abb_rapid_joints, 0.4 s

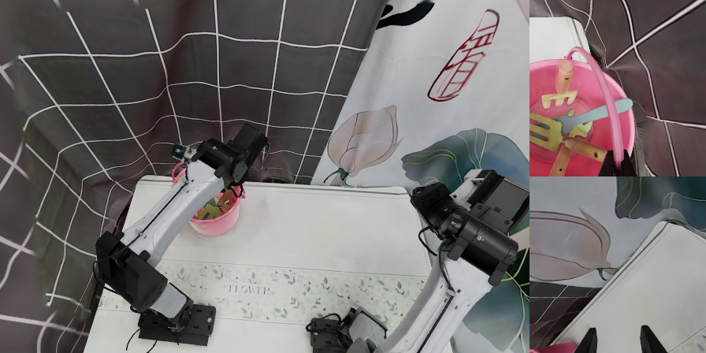R joints -33 63 86 -69 -22 23, 255 -319 348, 74 -2 -67, -49 -69 -53, 34. L joints -29 89 90 -73 -41 -102, 336 176 269, 52 47 -71, 85 -28 44, 6. Camera -86 5 913, 53 3 -85, 10 -99 2
T_ROB_R: MoveAbsJ [-32.8,63.3,85.8,-69.3,-22.5,22.7], vmax, fine, tool0;
T_ROB_R: g_MoveTo 34.4;
T_ROB_L: MoveAbsJ [-28.6,88.6,89.9,-72.9,-41.1,-102.4], vmax, fine, tool0;
T_ROB_L: g_MoveTo 6.3;

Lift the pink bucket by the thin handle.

T_ROB_R: g_MoveTo 34.8;
T_ROB_L: MoveAbsJ [-31.8,78.6,90.3,-67.6,-30.4,-77.3], vmax, fine, tool0;
T_ROB_L: g_MoveTo 0.0;
